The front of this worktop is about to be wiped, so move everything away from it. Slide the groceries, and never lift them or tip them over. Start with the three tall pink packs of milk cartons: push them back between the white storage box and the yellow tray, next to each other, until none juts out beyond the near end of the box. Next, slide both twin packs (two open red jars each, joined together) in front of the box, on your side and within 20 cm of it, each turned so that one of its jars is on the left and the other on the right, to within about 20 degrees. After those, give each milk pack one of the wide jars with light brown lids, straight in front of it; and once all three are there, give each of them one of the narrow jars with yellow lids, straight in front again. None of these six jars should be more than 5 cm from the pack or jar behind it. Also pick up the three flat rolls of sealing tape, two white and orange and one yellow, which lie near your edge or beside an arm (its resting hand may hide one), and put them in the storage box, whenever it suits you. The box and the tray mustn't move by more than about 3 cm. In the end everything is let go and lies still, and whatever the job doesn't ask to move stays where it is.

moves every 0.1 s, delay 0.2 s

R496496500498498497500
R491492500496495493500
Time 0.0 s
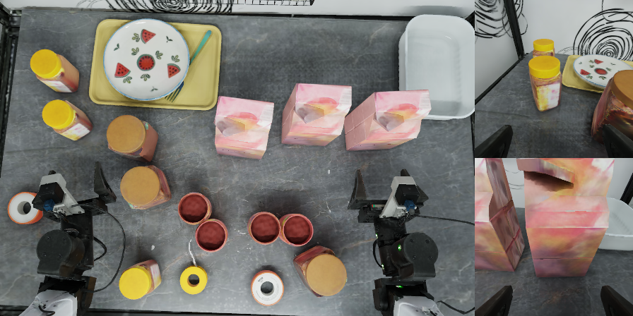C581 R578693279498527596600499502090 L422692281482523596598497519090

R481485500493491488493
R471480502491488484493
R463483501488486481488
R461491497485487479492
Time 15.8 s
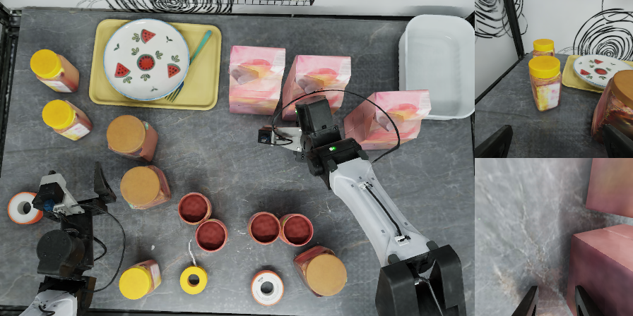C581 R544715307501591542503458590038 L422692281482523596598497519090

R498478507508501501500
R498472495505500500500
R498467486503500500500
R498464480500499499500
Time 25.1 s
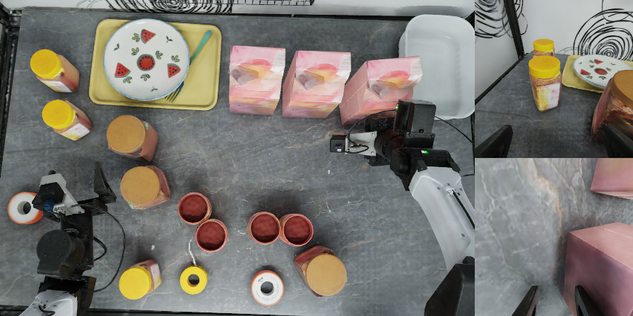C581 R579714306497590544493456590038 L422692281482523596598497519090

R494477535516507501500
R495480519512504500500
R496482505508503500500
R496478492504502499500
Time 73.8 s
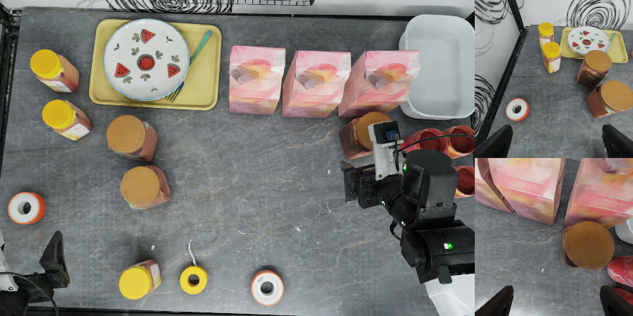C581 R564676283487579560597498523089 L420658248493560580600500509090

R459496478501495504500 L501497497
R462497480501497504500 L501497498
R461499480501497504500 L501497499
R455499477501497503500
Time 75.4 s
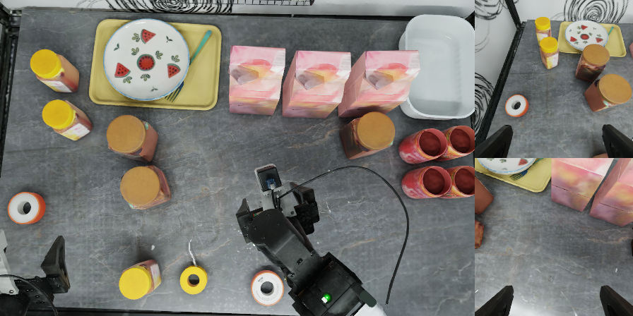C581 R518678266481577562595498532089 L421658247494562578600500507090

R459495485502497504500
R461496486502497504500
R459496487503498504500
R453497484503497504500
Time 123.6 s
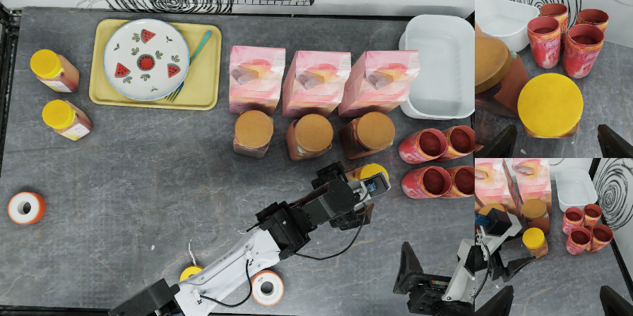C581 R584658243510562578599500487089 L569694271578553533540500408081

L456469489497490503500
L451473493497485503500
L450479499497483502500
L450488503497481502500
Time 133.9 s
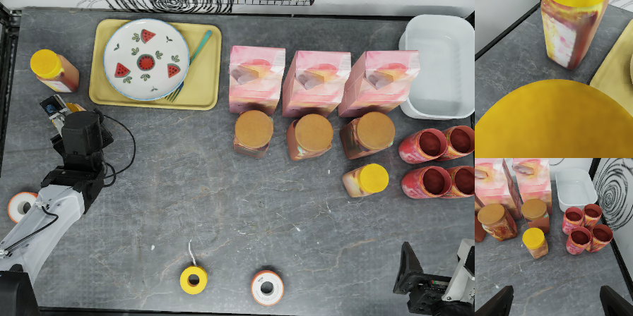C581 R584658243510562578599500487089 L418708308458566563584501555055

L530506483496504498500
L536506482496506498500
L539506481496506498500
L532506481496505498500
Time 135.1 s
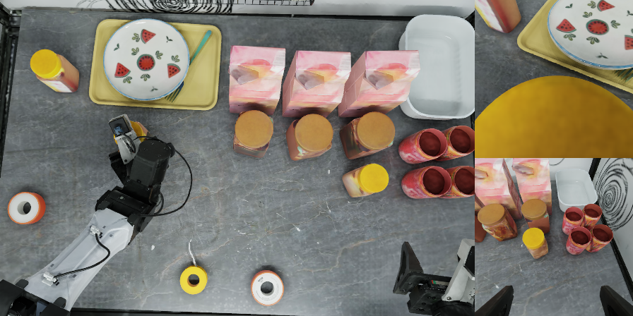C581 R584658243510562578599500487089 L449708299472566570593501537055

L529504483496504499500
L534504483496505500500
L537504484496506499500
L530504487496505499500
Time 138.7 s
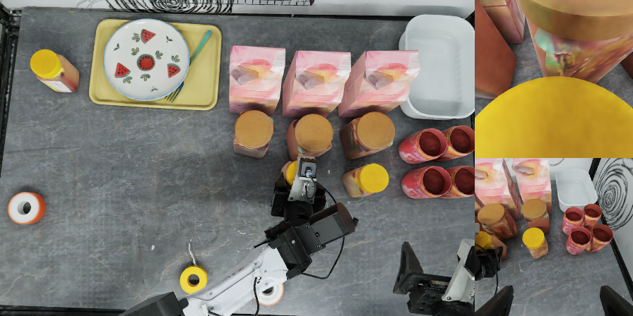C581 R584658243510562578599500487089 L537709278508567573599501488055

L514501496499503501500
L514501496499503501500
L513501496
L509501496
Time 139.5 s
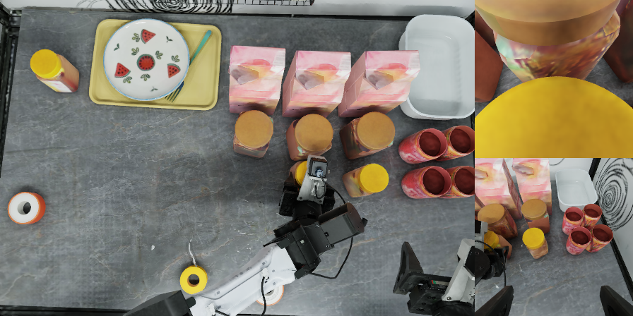C581 R584658243510562578599500487089 L542709278510568573599501486055

L505501496
L504502496
L502502497
L500501498
hold
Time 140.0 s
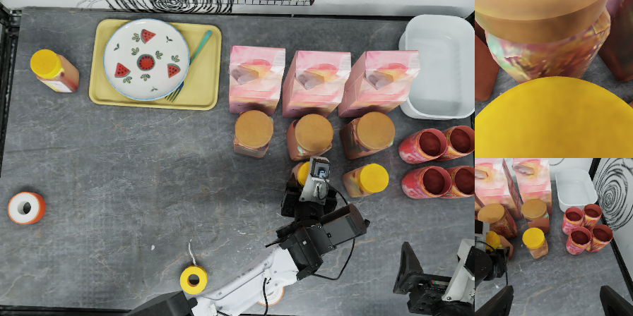C581 R584658243510562578599500487089 L543709278511568573599501485055

hold
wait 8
L500499501500500500527
L501498501501499500527
L500487496501499499516
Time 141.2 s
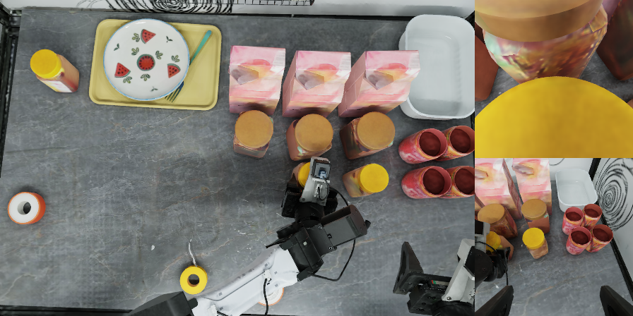C581 R584658243510562578599500487089 L543709277510568572599501485060

L500476491
L498465485502499498500
L497452482503498496500
L495439482504497494500
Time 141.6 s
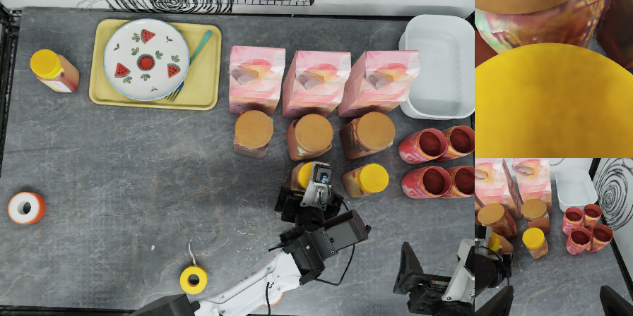C581 R584658243510562578599500487089 L543710274508570570598506483081

L493432483505496493500
L490433483505495494500
L488437483505495495500
L476445491504495496500
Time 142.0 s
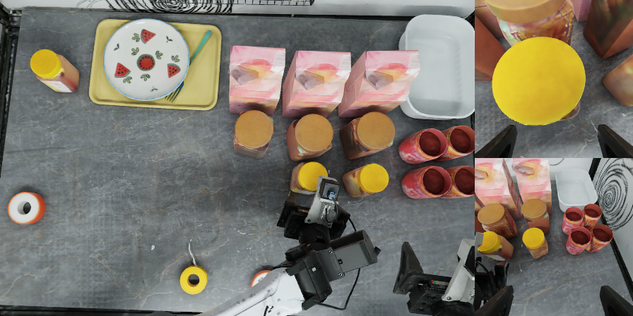C581 R584658243510562578599500487089 L543700265510571569598505480081

L463450500504494496500
L454455508504494496500
L450463515505494495500
L450470521505494495500
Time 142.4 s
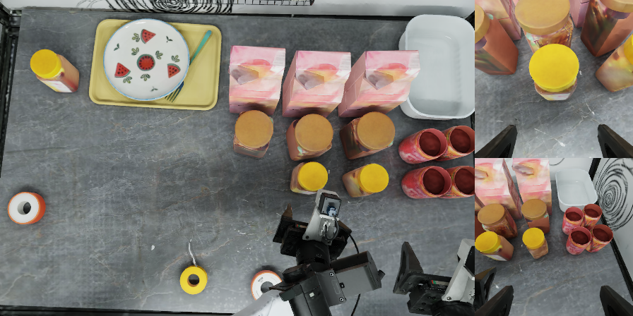C581 R584658243510562578599500487089 L538690259510571569598506480081

L452474523505495495500
L470476519505497494500
L472476518505498493500
L470478518504499493500
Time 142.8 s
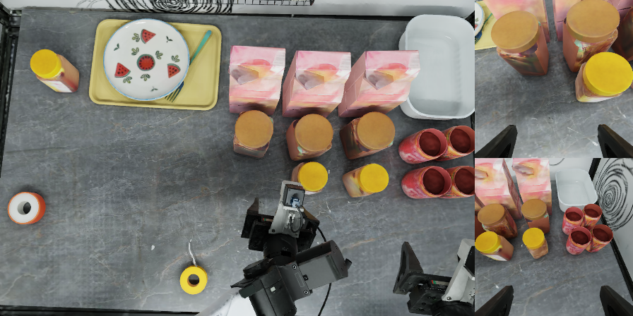C581 R584658243510562578599500487089 L522685263505571570599508486081

L461479520504499494500
L470478519504499493500
L471477519505499492500
L471479518505500493500
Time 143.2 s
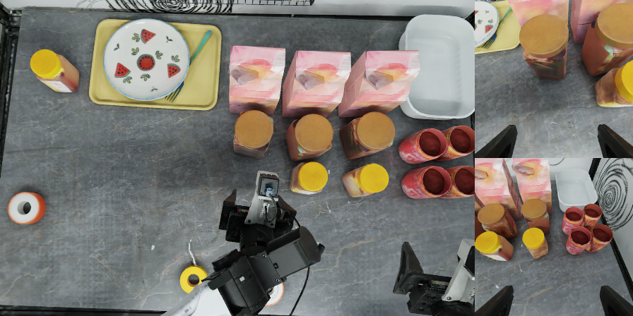C581 R584658243510562578599500487089 L512684268503572570599508487081

L463482519504500494500
L471481518505499494500
L471480519505500493500
L470481518506500493500
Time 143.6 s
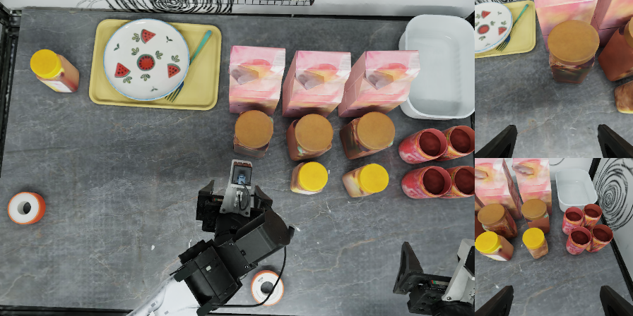C581 R584658243510562578599500487089 L501683272503572569599507488081

L463483519505500494500
L471482518506500494500
L473481519506500494500
L471482519506501494500
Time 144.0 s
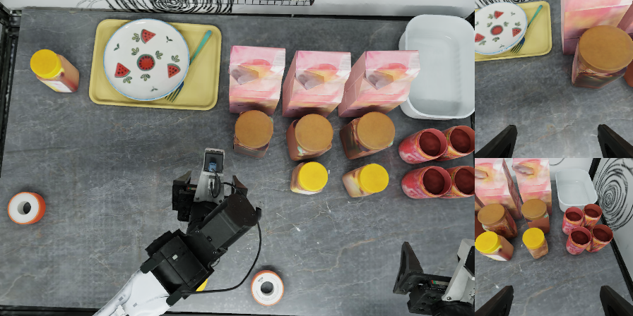C581 R584658243510562578599500487089 L490683277502572569599506490081

L464483520506501494500
L471482517506500494500
L472481518507501494500
L472482519507502495500
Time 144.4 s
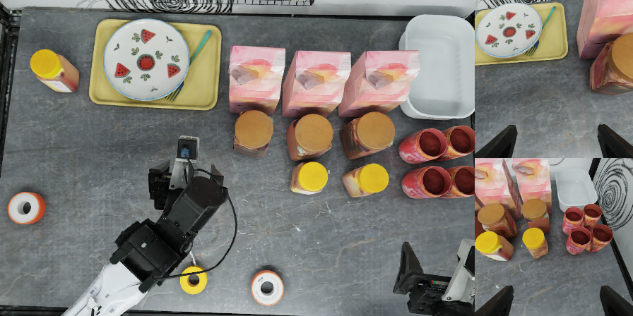C581 R584658243510562578599500487089 L480683282502573569599506491081

L464484520507502495500
L471483517507500495500
L473481517508501495500
L472481519508502495500
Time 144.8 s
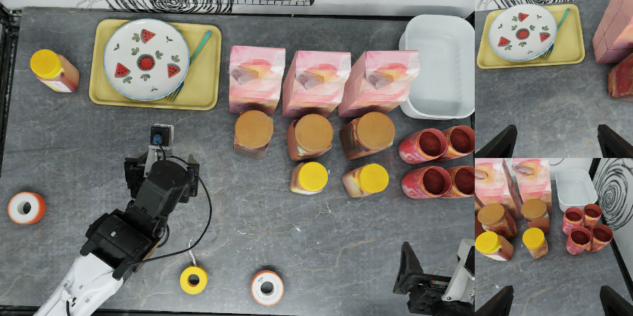C581 R584658243510562578599500487089 L469683287502573568600505492081

L464482521508502496500
L470482518508501496500
L472482517508502496500
L471482518508502496500
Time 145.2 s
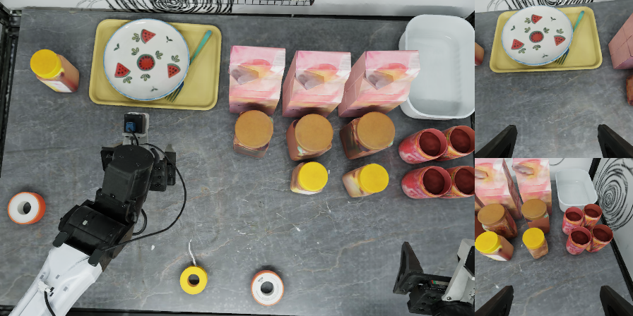C581 R584658243510562578599500487089 L459683292502574568600503493081

L465482521508502497500
L470482518509500497500
L473482520509501498500
L472483523509502498500
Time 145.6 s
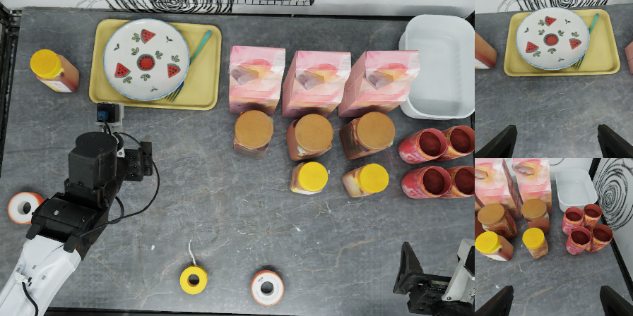C581 R584658243510562578599500487089 L448683296502574567600502494081

L465484526508502498500
L470483524508501498500
L471482524509502498500
L471482525509502498500
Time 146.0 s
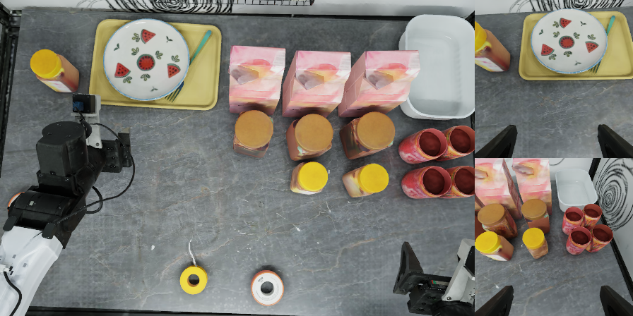C581 R584658243510562578599500487089 L438684300502574567600502495081

L465483529509502499500
L470483525509501499500
L470483524510502499500
L469483525510502499500
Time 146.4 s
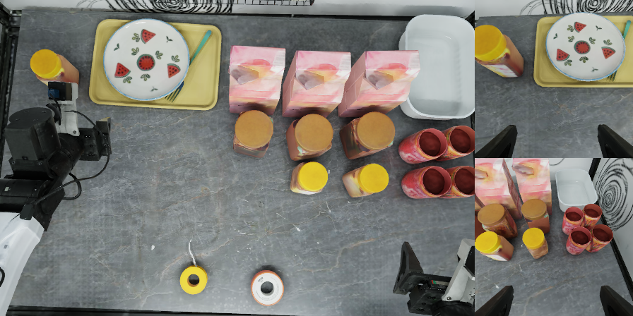C581 R584658243510562578599500487089 L428684305502575567600501496081

L463482529510502500500
L469482525509501500500
L471482524509501500500
L473484522509502500500
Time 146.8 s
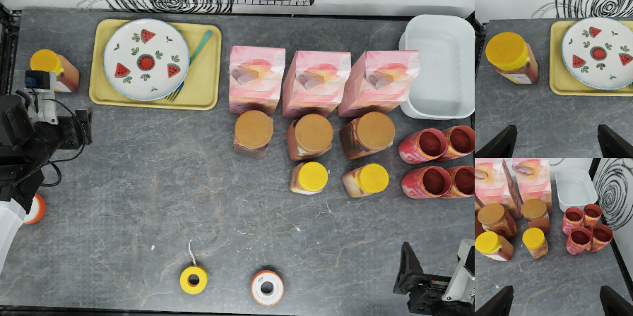C581 R584658243510562578599500487089 L419685311503574567600500497081

L472486522508502500500
L472488519507501500500
L476487516507501500500
L482487515507501500500
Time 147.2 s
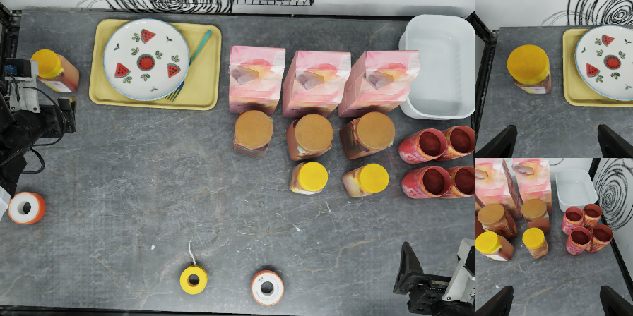C581 R584658243510562578599500487089 L411685316503573568600499497081

L486488513507501500500
L487489512506501500500
L487489511506500501500
L487488512507500501500
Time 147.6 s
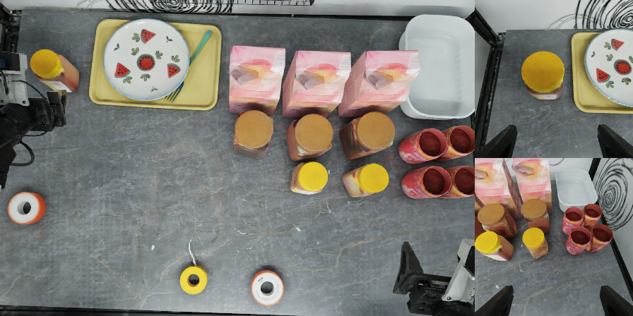C581 R584658243510562578599500487089 L407686319503573569600499497081

L486488511507500501500
L486488512507500500500
L487486511507500500500
L490484509507500501500
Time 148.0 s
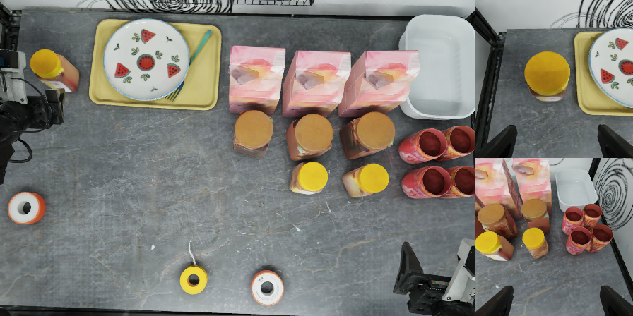C581 R584658243510562578599500487089 L405687320503573568600499497081

L492484507507500501500
L493484507507500501500
L493484507507500501500
L493484507507500501500
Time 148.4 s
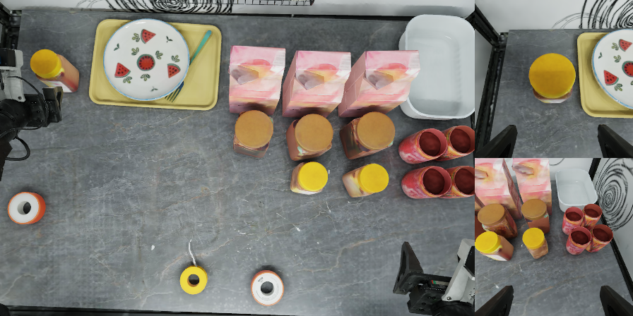C581 R584658243510562578599500487089 L404688321503573568600499497081

L494485507507500501500
L495486506506500501500
L498488505505500500500
L499491503503501500500
L500493501
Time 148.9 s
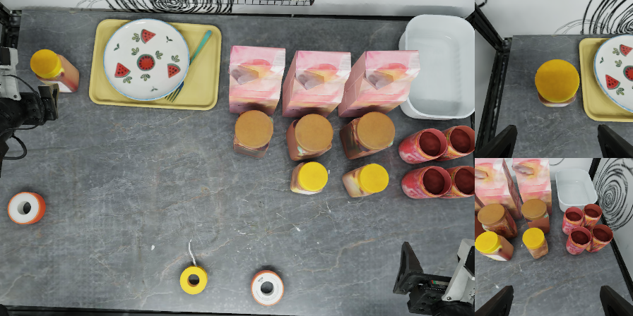C581 R584658243510562578599500487089 L402686323503570571600499497081

L500495500
L500497499
L500498498
L500498498
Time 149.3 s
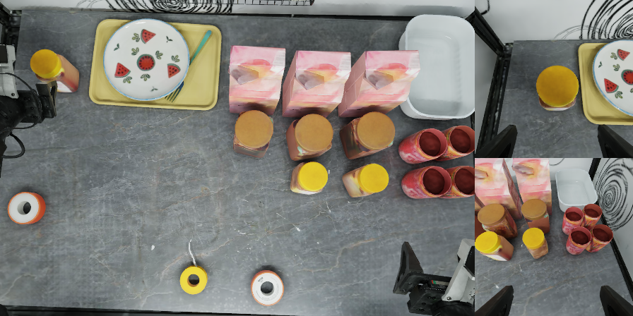C581 R584658243510562578599500487089 L402684324503569573600499496081

L500498499
L500498499
L500498499
L500498499
L500499499
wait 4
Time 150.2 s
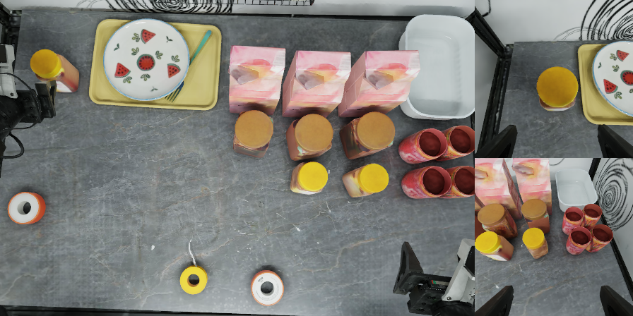C581 R584658243510562578599500487089 L402684324503568573600499496081

hold
L500510507
L500520514
L501532523
L501547529
L501545522
L501544521
L502539525
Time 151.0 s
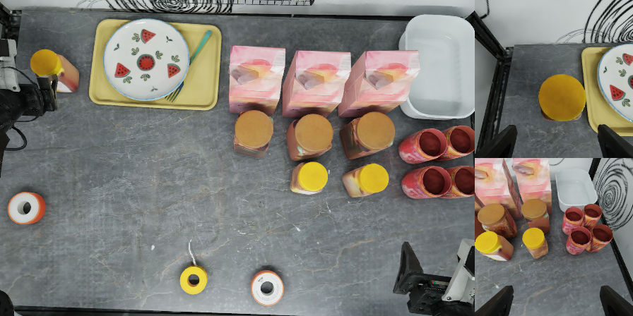C581 R584658243510562578599500487089 L401689329503568573600500496081

L503536527
L504539522
L505537515
L503533514
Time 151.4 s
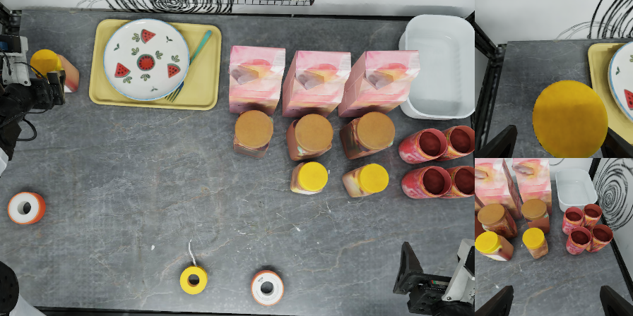C581 R584658243510562578599500487089 L401697334504568573600500495081

L502525512500498500495
L502521509500498500495
L503519506499498500494
L503519505498498500494
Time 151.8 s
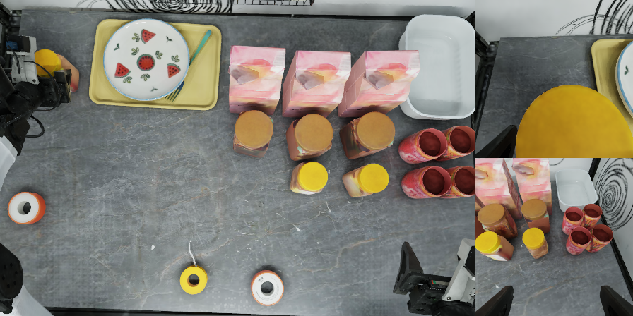C581 R584658243510562578599500487089 L401702337504568573600500495078

L503520504498498500494
L503521503498498499494
L502520501497498499494
L501513500498498499494
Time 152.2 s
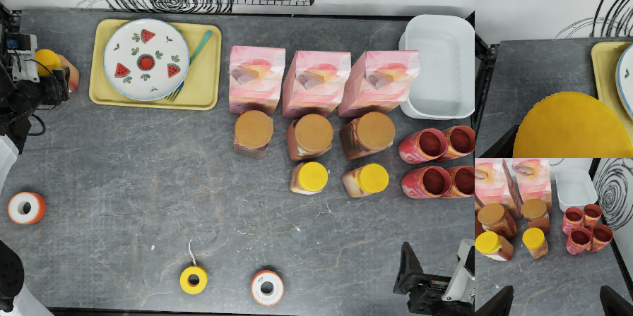C581 R584658243510562578599500487089 L401703338503567574600500495070

L500505499499499500494
L500500500500499500494
L500499500501500500494
L499499499500500500494
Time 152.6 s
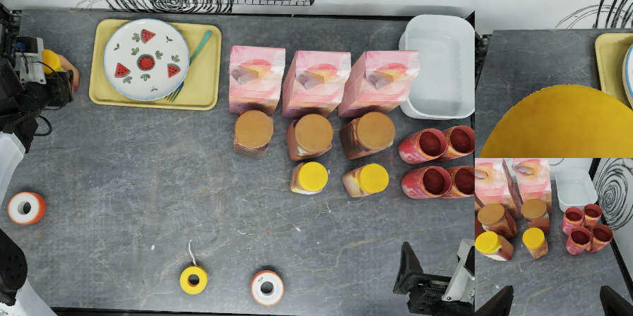C581 R584658243510562578599500487089 L402707338503569572600499497061

L498499499500500500494
L499500499500500500494
L499500499500500500494
L500500499500500500495
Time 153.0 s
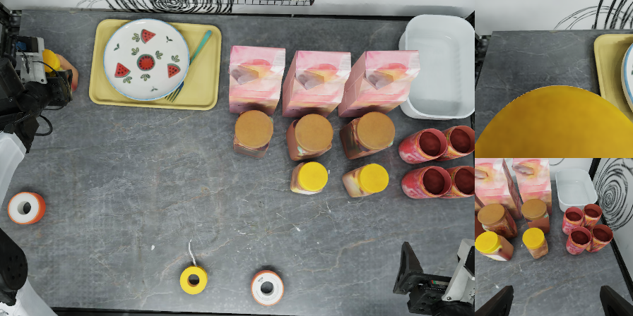C581 R584658243510562578599500487089 L402707338503569572600499497055

L500500499500500500507
L501504489
L501508478
L504508464
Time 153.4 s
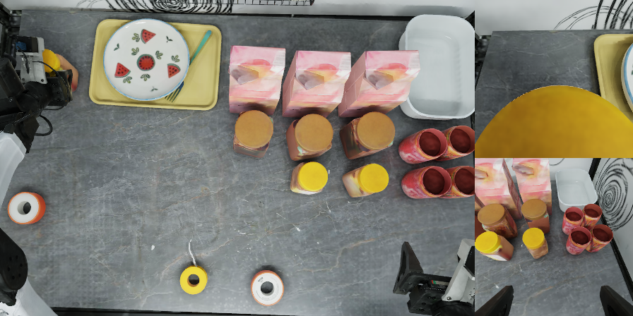C581 R584658243510562578599500487089 L402707338503569573600499497055

L506509453496500500500
L504509461495500500500
L507509460495500499500
L511509459495500499500
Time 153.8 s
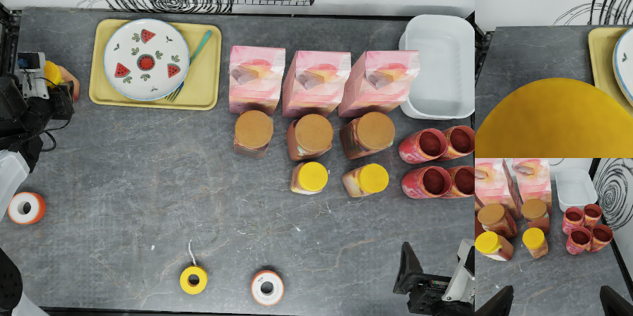C581 R584658243510562578599500487089 L404707330502566575600500497055

L510509462495500499500
L517509463494500499500
L523508464495500499500
L521509468495500499500
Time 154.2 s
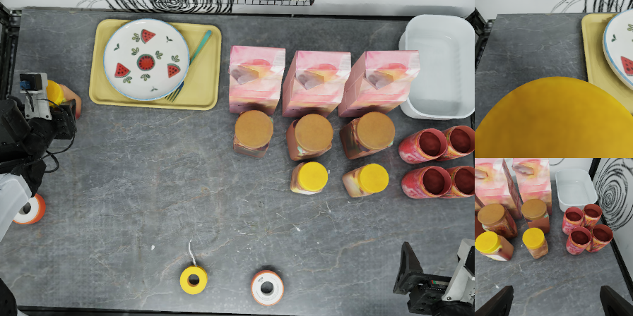C581 R584658243510562578599500487089 L405707320502565576600500498055

L530509470494501499500
L536508473495501499500
L532508476495501499500
L536508476494501498500
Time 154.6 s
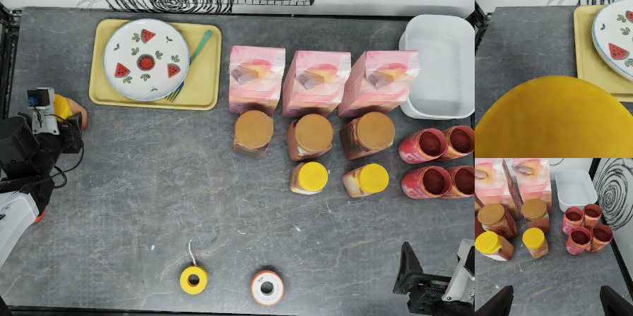C581 R584658243510562578599500487089 L410707313500565576600501499055

L537508477495500498500
L531508479495500498500
L536508479495501499500
L538508479495500499500
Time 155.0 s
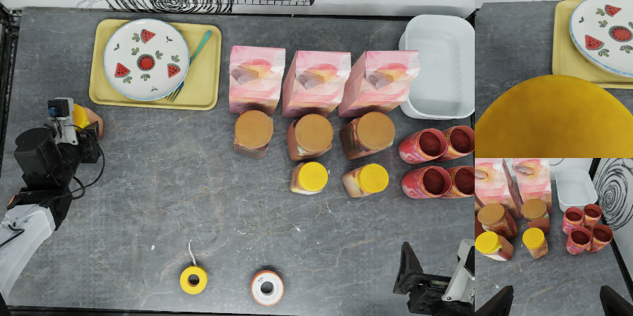C581 R584658243510562578599500487089 L420707307500565576600501498055

L531508481495500499500
L535508480495500499500
L536507480495500499500
L529507481495499499500
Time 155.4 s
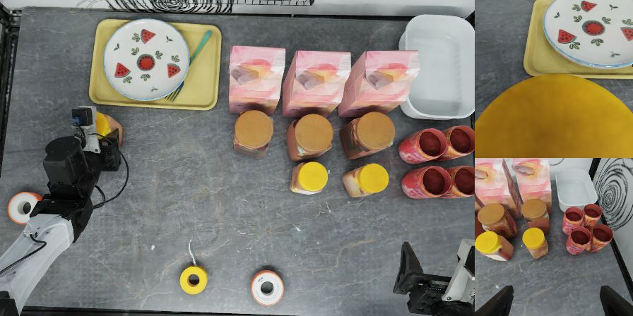C581 R584658243510562578599500487089 L431707304501565576600501497055

L534507480495500499500
L535507480495499499500
L528507482495499499500
L532507481494500499500
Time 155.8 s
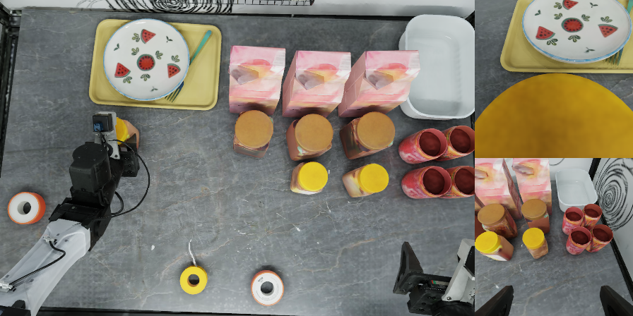C581 R584658243510562578599500487089 L441708301501565576600501497055

L534507480494499500500
L527507482494499500500
L533507481495500500500
L534507482494500500500
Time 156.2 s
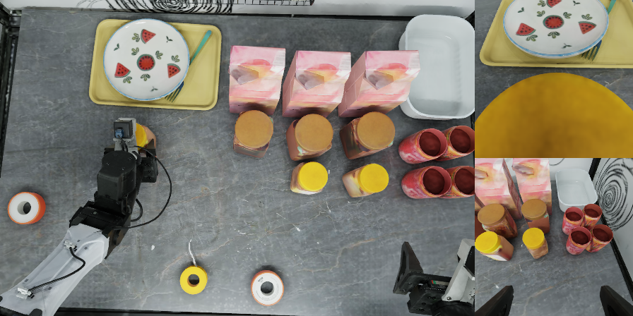C581 R584658243510562578599500487089 L452708297502565576600501497055

L527506484494499500500
L532506485495500500500
L534506486495499501500
L527506489496498501500
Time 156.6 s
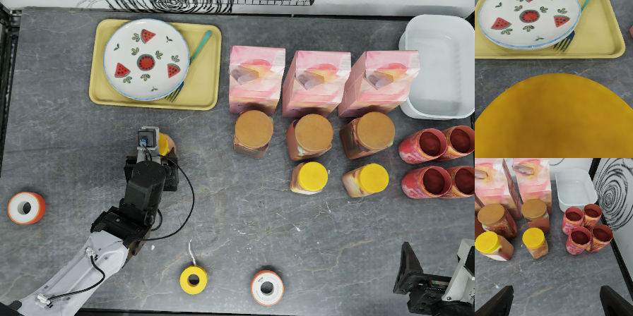C581 R584658243510562578599500487089 L462708293503566575600500496055

L532506488496499501500
L532506488496498501500
L525506490496498501500
L530505488496499501500
